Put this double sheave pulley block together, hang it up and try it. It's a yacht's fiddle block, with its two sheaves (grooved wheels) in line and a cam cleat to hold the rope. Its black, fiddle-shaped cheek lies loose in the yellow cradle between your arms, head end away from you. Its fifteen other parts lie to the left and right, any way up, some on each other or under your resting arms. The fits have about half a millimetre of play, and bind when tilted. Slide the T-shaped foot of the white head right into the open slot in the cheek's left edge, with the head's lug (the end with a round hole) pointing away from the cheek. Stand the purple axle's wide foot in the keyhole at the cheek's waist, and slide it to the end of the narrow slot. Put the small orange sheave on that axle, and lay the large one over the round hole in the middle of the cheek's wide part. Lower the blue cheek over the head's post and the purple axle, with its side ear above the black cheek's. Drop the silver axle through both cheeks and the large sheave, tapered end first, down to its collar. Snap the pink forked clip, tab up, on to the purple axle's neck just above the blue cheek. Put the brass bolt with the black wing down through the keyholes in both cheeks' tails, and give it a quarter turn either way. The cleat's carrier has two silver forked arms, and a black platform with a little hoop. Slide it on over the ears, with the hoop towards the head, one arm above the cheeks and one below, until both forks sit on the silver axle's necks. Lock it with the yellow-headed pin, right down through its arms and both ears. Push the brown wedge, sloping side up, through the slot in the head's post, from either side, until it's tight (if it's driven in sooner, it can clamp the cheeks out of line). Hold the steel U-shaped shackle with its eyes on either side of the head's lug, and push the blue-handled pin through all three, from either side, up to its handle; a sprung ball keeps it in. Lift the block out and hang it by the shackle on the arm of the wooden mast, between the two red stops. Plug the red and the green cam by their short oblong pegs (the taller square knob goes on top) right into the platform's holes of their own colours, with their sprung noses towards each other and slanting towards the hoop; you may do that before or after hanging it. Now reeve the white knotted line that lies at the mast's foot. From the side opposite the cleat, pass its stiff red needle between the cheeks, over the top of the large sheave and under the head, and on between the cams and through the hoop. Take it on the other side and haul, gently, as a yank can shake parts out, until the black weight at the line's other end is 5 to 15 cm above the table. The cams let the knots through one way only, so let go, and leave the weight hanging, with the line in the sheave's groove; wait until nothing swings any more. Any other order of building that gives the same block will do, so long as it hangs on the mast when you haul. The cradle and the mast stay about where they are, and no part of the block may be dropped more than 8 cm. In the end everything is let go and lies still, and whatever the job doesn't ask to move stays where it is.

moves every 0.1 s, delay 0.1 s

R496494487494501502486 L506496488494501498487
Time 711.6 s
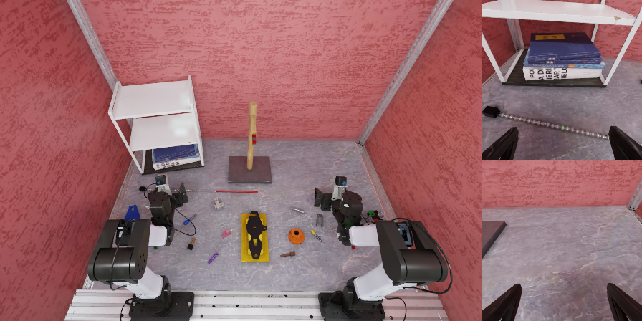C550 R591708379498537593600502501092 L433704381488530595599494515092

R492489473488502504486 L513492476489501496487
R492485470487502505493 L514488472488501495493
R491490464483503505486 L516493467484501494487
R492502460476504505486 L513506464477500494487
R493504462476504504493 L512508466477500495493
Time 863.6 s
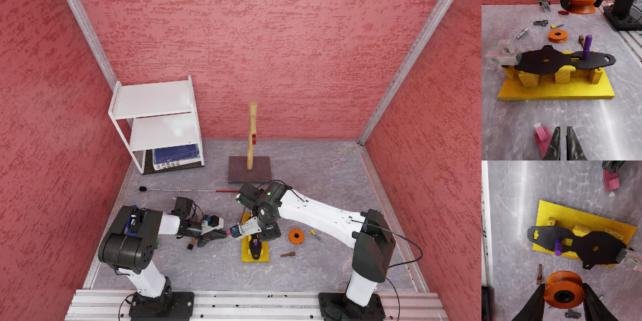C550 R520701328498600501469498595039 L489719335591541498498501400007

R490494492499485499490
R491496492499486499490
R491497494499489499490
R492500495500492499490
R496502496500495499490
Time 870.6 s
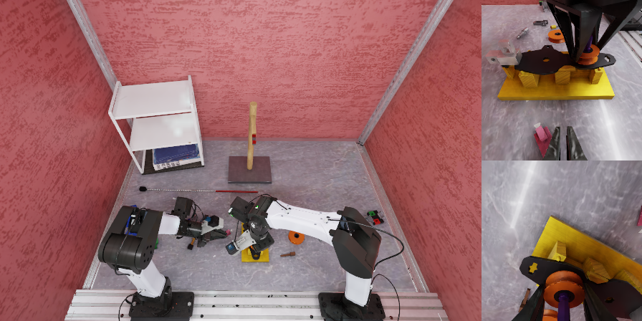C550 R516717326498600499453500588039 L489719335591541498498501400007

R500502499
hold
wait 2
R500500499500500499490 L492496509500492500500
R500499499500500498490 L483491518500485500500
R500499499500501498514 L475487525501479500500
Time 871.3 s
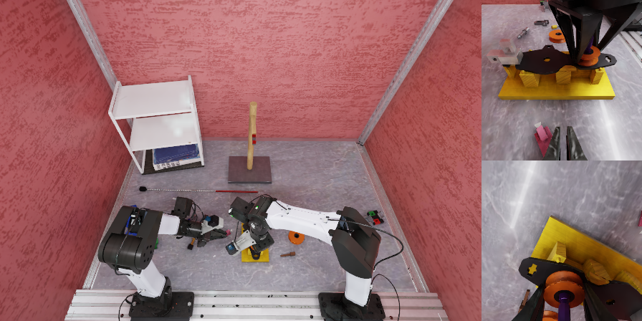C550 R516717326498600499453500588039 L489719336591541500501499400007

R500499499500501498508 L472482530502476500500
R500493500500500498505 L481487523502483501500
R500486500 L490493514501490501500
R500478501 L496498507501495501500
R500471503501501500500 L497499505501496501500
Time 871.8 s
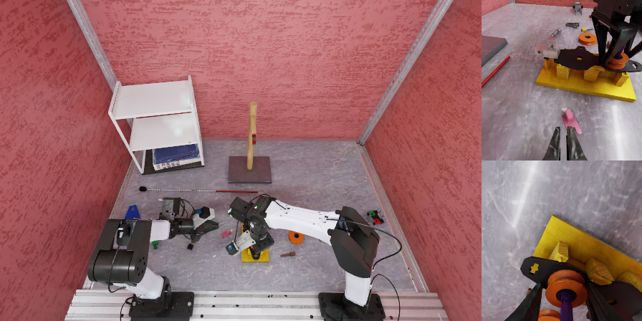C550 R517716326500600498453502588047 L482715343590540519521499402007

R514473507501505500500 L497499504502497501500
R530477511501509500500 L497499503502498501500
R530480509502509500500 L498498503503498501500
R535487510502510500500 L498498502
R535495510502511501500 L499498501
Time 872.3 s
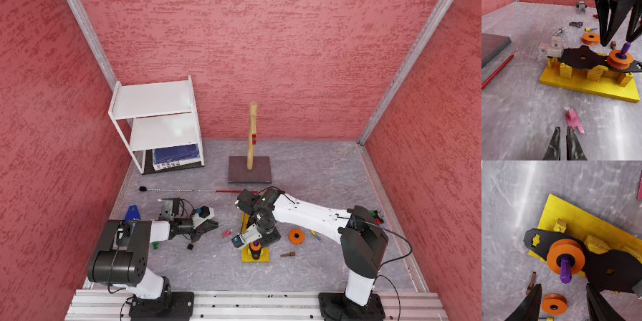C550 R523711329500600497459503591047 L481715344589541521523500403007

R541502511502513500500
R531499513504511502500
R527497515505512503500
R527498517506513503500
R532500516505514503500
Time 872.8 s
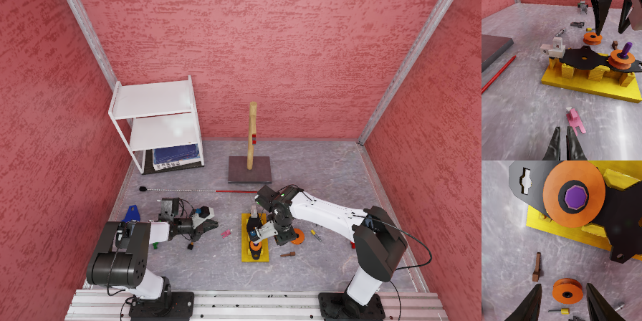C550 R538715331502600495473506596047 L481715344588541522524501403007

R528499516505512502500
R522498514506511502529
R517497513506509502529
R516497512506509502516
R515496512506508501500
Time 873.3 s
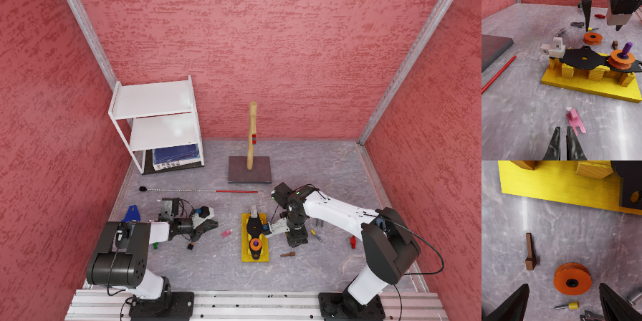C550 R549718334501600495487505599075 L481715344588541522524501403007

R513495511505507501500
R510494509505506501500
R509494509505506501500
R509494508505505501500
R509494508505505501500
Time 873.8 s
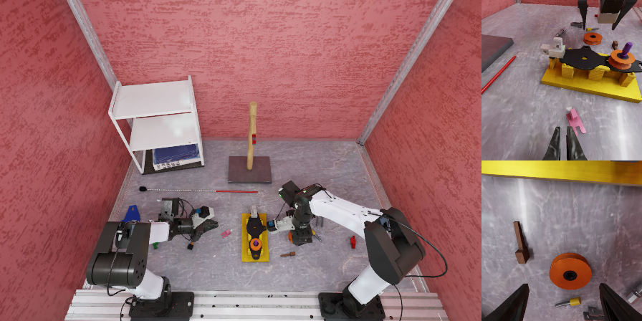C550 R554719336501600496494504600076 L481715344588541522524501403007

R509494508505505501500
R506494507505504501500
R503493506505503500500
R501492505505502500500
R501492505504502500500
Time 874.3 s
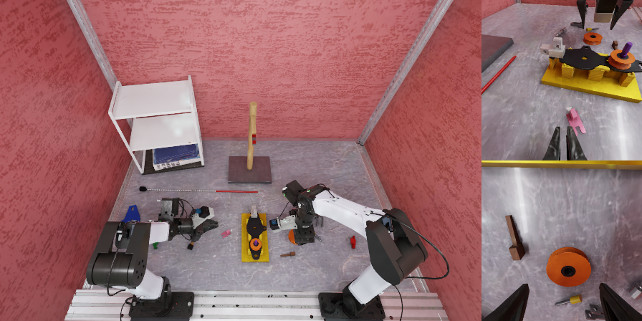C550 R556720336500600496498504600076 L481715344588541522524501403007

R501492505504502500500
R501492505504502500500
R501492505504502500500
R501494504503501500500
R500497502
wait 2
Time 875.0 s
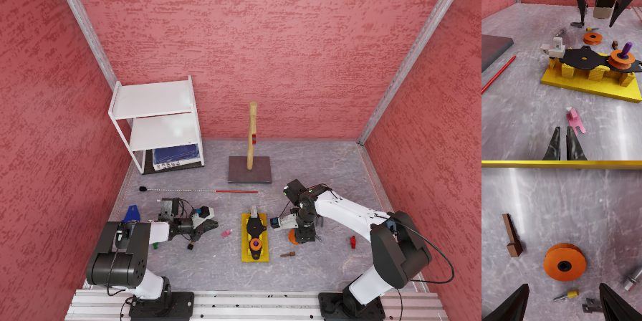C550 R557718337500600500499500600076 L481715344588541522524501403007

hold
R500508501
R500515501
R500517501
R502520498499500500505
R502521498498500500505
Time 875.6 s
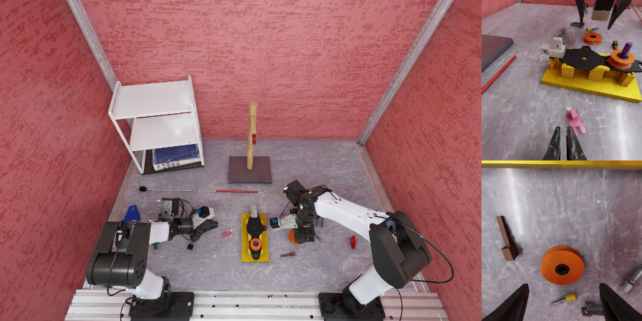C550 R557719338500600502499498600077 L481715344588541522524501403007

R502518498
R501517498
R501517498
R501517496
R502518496
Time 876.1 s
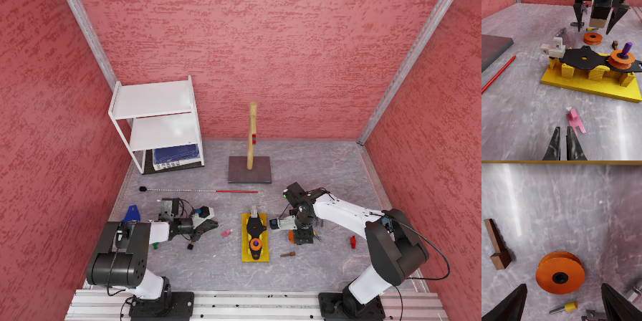C550 R557723339499600502499498600080 L481715344588541522524501403007

R501518496
R501518496
R502515496
R501512496
R502510496
